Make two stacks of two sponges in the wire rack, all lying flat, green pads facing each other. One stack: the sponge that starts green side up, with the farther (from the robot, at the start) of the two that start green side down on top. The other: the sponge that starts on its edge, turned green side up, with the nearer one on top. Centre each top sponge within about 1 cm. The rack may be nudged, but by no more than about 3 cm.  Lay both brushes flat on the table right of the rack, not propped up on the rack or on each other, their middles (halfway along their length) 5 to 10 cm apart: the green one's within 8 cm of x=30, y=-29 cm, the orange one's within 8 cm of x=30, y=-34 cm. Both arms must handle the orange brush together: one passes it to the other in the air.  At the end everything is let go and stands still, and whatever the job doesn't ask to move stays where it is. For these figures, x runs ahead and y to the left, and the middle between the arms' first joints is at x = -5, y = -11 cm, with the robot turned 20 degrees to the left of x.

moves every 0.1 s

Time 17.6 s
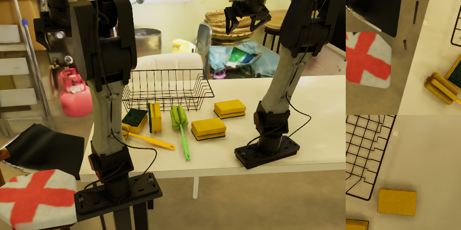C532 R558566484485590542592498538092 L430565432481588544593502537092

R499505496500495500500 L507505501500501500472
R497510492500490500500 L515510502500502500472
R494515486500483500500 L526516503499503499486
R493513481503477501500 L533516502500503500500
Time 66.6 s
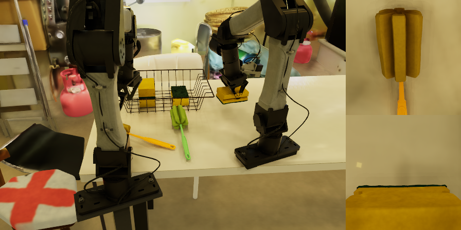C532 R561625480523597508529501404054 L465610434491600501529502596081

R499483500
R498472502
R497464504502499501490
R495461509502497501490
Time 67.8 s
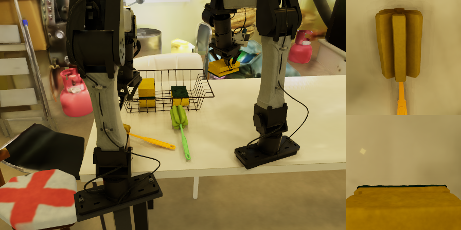C532 R552604497520597517560502420054 L465610434491600501529502596081

R464516519496470499490
R462517516495470499490
R461518514495471499490
R460518511496471499490
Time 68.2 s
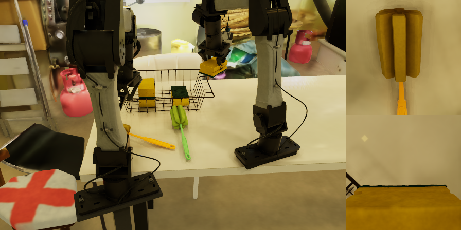C532 R543606503515596521580500440054 L465610434491600501529502596081

R459518508496471499490
R457518505496470499490
R456518503496471499490
R455519499496471499490
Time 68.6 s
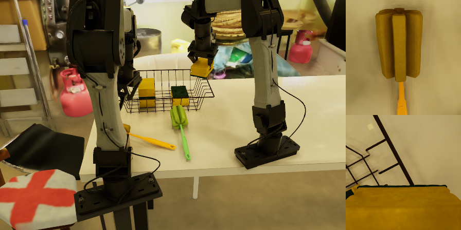C532 R532608506510596524593499464054 L465610434491600501529502596081

R455519497496471499490
R467517496496479499490
R469517495496481499490
R470516494497483500490
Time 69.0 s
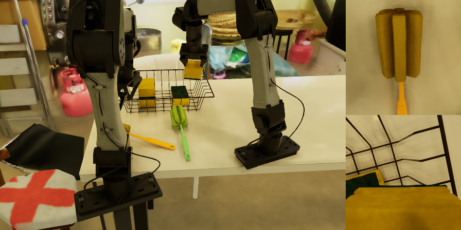C532 R523609505506597525599498485054 L465610434491600501529502596081

R468516494497483500490
R473516493496485500490
R476516495496488500490
R478516495497489500490
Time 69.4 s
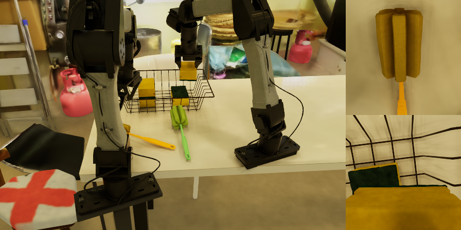C532 R517610504504597526600497497054 L465610434491600501529502596081

R479515495497490500490
R480515494497491500490
R481516494496492500490
R480516494497492500490
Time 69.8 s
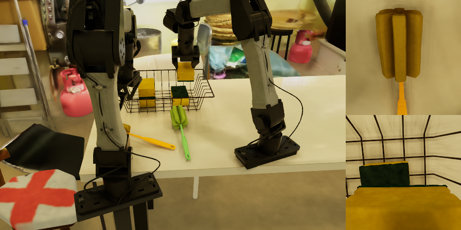C532 R514611504502597526600497504054 L465610434491600501529502596081

R480516494497492501490
R484515495497494501490
R488515495496495500490
R490515495496496500490
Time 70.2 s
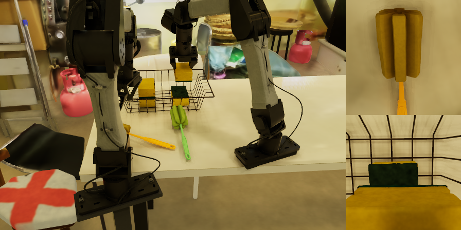C532 R512611503501596527600497508054 L465610434491600501529502596081

R490515496496497500490
R490515496496497500490
R490515496496497500490
R491512496497498500490
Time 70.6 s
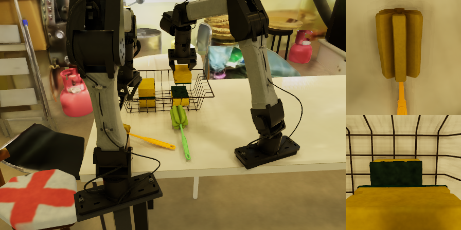C532 R511613503501597524599497509054 L465610434491600501529502596081

R494506497
R497501499
hold
hold
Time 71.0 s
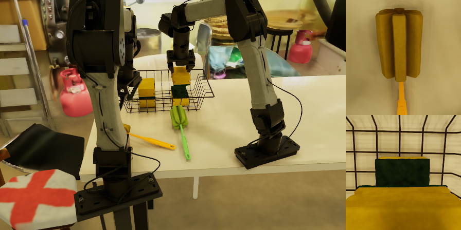C532 R510614502500597523599497511054 L465610434491600501529502596081

hold
R500506504
R500513508
R501519509
R504522507
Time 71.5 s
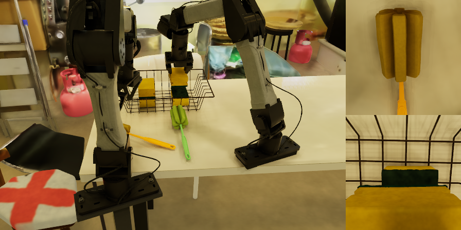C532 R507617505498597525599499511054 L465610434491600501529502596081

R506522504498500498490
R508518502497500498490
R511519499497501497490
R512520498497501497490
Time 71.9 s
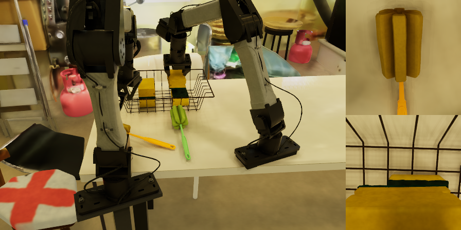C532 R506620507497596526599500512054 L465610434491600501529502596081

R513521497497501497490
R514520497496501496490
R514520497496502496490
R513520497497502497490
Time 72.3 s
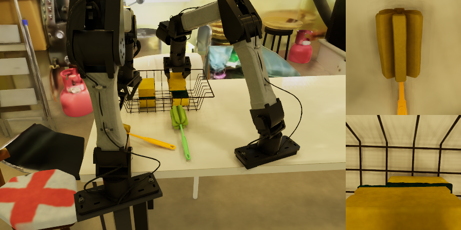C532 R506623507497597526599500512054 L465610434491600501529502596081

R513517497497502497490
R514514496496502496490
R513512497497502497490
R513511497497502497490
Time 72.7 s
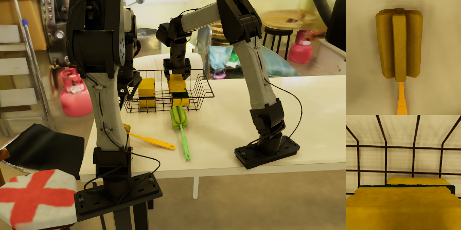C532 R506624506497597526599500512054 L465610434491600501529501596081

R513510497497502497490
R513510497497502497490
R511508498498501497490
R508506498
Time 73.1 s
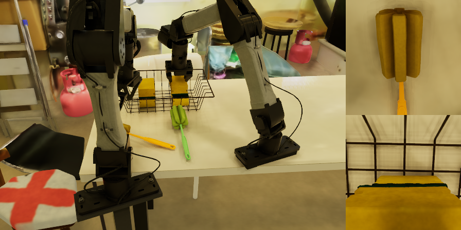C532 R508626506499597524599498511054 L465610434491600501529501596081

R504503499
R502501500
hold
hold
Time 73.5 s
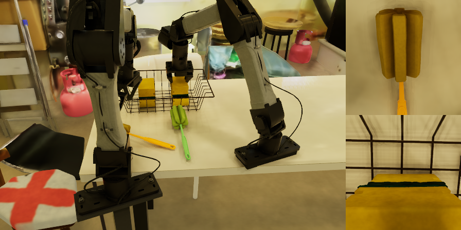C532 R509627506500597523599498511054 L465610434491600501529501596081

R501500501500500500533 L497507501
R501500501500500500533 L494515501
R501500500500500500520 L489525500
L487532499
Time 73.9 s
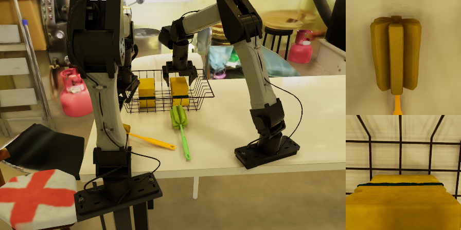C532 R509627506500597523599498511086 L463615435491600504526499596080

R499486501503500502500 L487536498497502500500
R498473502505500504500 L488539497496502500500
R497458503508500507500 L489540496495502500500
R496444504512500510500 L490539496495502500500
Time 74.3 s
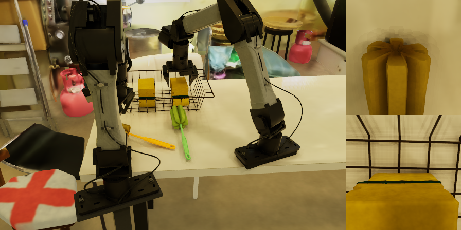C532 R509625506499597524599498511086 L458627436491599504525498597080

R496443504512500510500 L494529496496503500500
R502448493510495508500 L496526495496503500500
R508458482508489505500 L497525497497502500500
R514465471507483503460 L497520496496502499492
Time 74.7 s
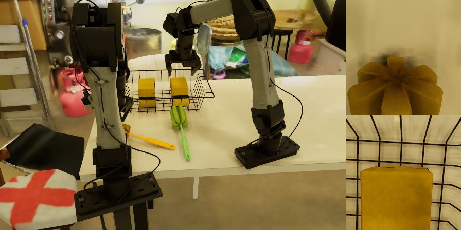C532 R512614503494595531599501516076 L457634436491599504526498597079

R514467468507479504460 L499513494495502499492
R513470465507477505477 L500507497497502499488
R513474463507475505500 L501507498497502499491
R514477462506475505500 L501507497497502499488
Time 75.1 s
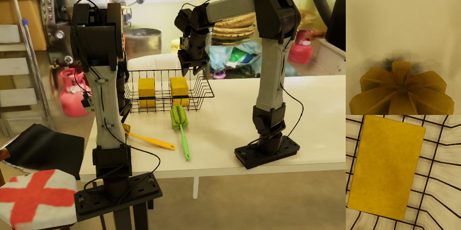C532 R519609491487594533593500537043 L456635436491600503526500596063

R513478462506474506500 L501507498497502499492
R512479462506474506500 L501505498498501499471
R512480461506473506500 L501503499499501500474
R511481460506473507500 L501502499500500500484
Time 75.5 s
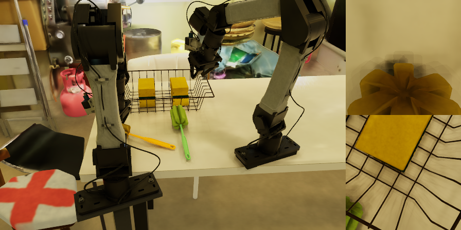C532 R525605480477592533582500557043 L456636435491600501527501596044

R512482459505473507500 L501501499500500500489
R512484458505473507500 L500487504502500500489
R512484458505472507500 L499473508504500500489
R511485458505472507500 L499463510505500500490
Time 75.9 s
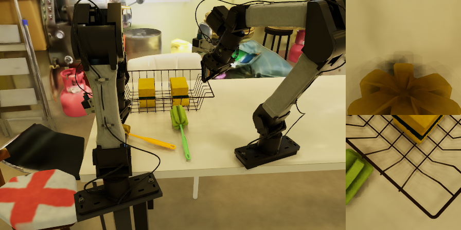C532 R533602468468590528566500575043 L457635434491600499528504596043

R510485458505471508500 L498455514507500501490
R510485458505471508500 L509458517508499501490
R509485458505471509500 L519465517507497501490
R507486458505470510500 L529473517505495501490
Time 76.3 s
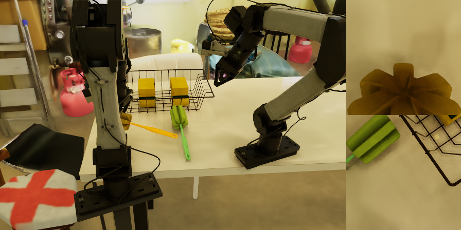C532 R540600455460589520547501588043 L460625436491600500528502596043

R507488457506470510500 L534477518505493501490
R501495459506470510500 L535480518504492501490
R495501462507470511500 L535485516503491500490
R485510475505477510500 L536487515502490500490
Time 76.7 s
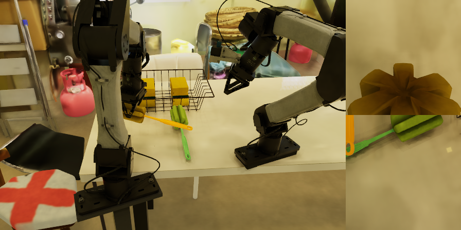C532 R543601443452587511524501597043 L471622440491600501526502597043

R478515487504485508500 L536487514502490500490
R480509493502492507500 L526488512503491500490
R488503492499497505500 L523489511503492500490
R493496494499500505500 L521489510502492500490
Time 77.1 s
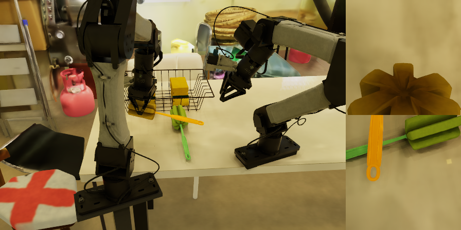C532 R539605442448585509514498599043 L479620442491600500520502598043

R494495495500500505500 L523490510502494500490
R494495495500499505500 L520490509503494500490
R494495495500499505500 L517490508503495500490
R494496496499499504500 L515490507502495500490
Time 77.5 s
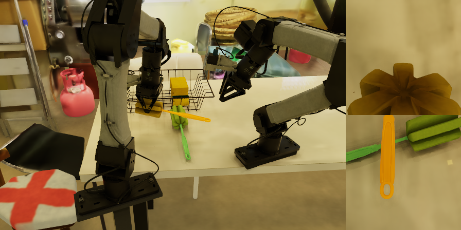C532 R538605442447584509515499599043 L484619444491600499517502599043

R495497497499499503500 L515491507502496500490
R497498498 L514492507502497500490
R499498499 L514491507502497500490
L514491506502497500490
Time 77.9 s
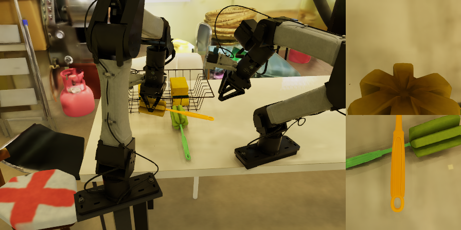C532 R537604441445583509514499599043 L487619445490600499515503599043

L513491506502497500490
L510492505502498500490
L507492504503498500490
L506492504503498500490
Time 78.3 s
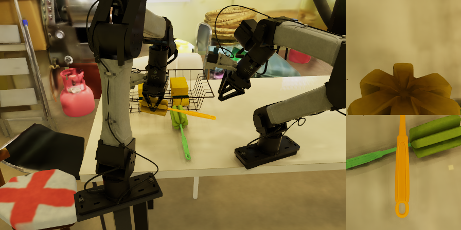C532 R537604441445583509514499599043 L488619445490599498514503599043

L506492504
L506492504
L504493503
L502496502
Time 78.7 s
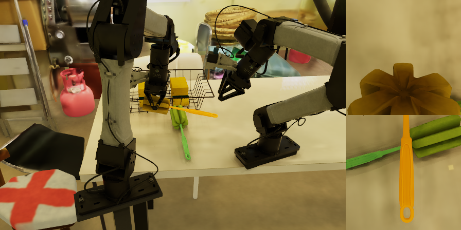C532 R537604441445583509514499599043 L489618446490600500513501599043

L501497501
L500497501
L500498501
hold
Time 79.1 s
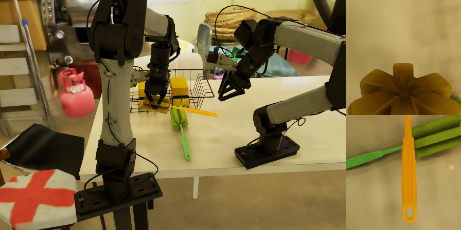C532 R537604441445583508514499599043 L489617446490599500512501599043

hold
R496506502
R492513503
R487525505
R487535503497502498500
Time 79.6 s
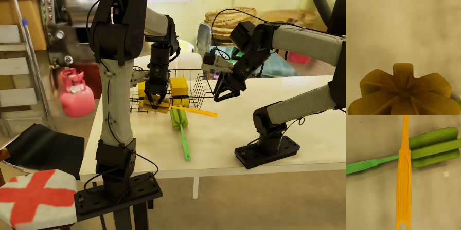C532 R533607443442581510510495599043 L489617446490599500512501599043

R493529501495503497500
R495527500495504496500
R493524502497504498500
R493526501497504497500
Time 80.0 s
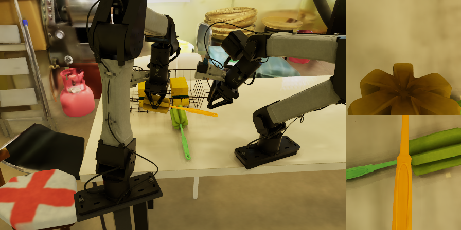C532 R529613444442581509510496599043 L489617446490599500512501599043

R496522500497504497500
R497519500497504497500
R498517500497504497500
R498517500497504497500
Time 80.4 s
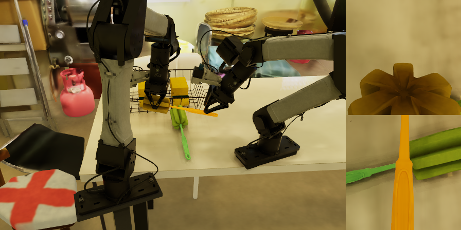C532 R527617444443582508510497599043 L489617446490599500512501599043

R499516500498503498500
R499515499498503498500
R499516499498503498500
R499514499498503498500
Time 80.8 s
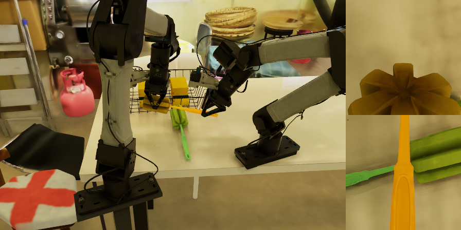C532 R525620444443582507511498599043 L489617446490599500512501599043

R502511499498503497500
R503509499498503497500
R503508499499503498492
R502507499499502498492
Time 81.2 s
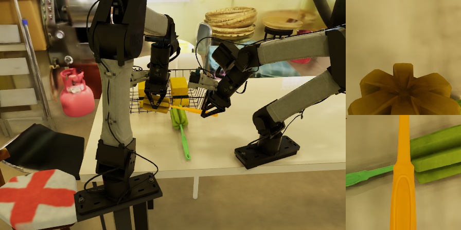C532 R525621444444582507511499599039 L489617446490599501512501599043

R502507499499502498493
R502506500
R502504500500502499467
R501502500500501500468
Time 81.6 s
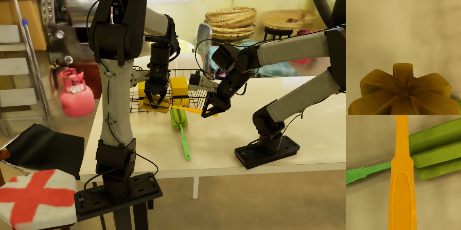C532 R526623444445583508513499599018 L489617446490599501512501599043

R500501500500500500483
R500501500500500500483
R501501500500500500483
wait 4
L501500500500500499536
L501500500500500499536
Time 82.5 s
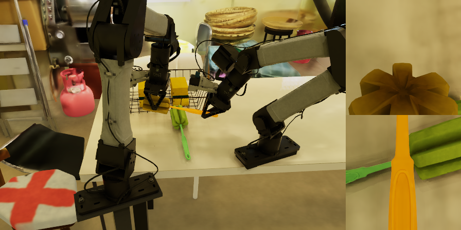C532 R526624444445584507513500599018 L489617446490599501512501599067

L501500499499500499521
R498497501
R498497501
R499497501
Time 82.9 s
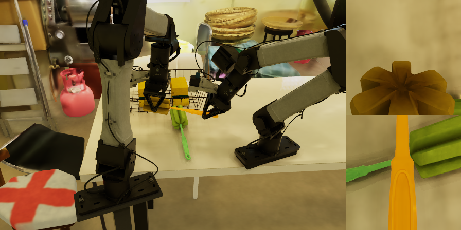C532 R526624443446584507513500599018 L490617446490600501512501599077

R499497501 L500492500
R498497501 L501484500
R505492503500502500490 L502474501
R511486506500505500490 L502467501501500501500
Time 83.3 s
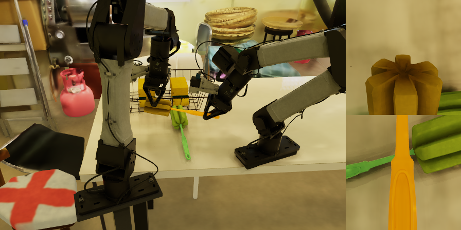C532 R528625442448585506514502599018 L490611446490600499512502599077

R517475512502508502490 L493468498502500504500
R519465518505509504490 L485471495503501507500
R522463518505509504490 L473483491503501512500
R523465517505509504490 L464491491504500515500
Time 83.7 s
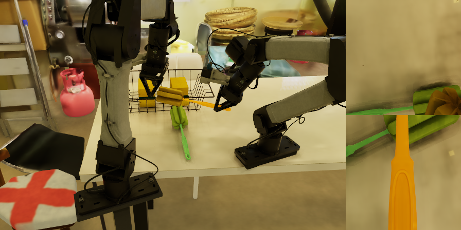C532 R538617446451586513529503596018 L486602444486599502512500599077

R525468518505509504490 L458497488503501518500
R527471518505509504490 L452502485500500520500
R529475518505508503490 L450504485500501520500
R530479518506507503490 L450504485500501520500
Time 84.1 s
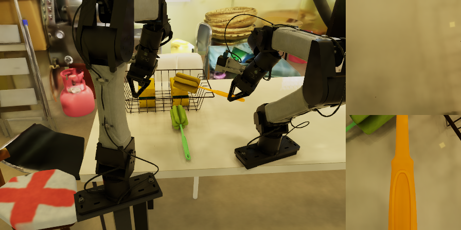C532 R550611451453586522546503589018 L474601439471596504512499599077

R531483519507507502490 L450502484500501520500
R532488519506507502490 L451501485500501521500
R532493519505508502490 L453501486500502520500
R533496519505508501490 L456502487499502519500
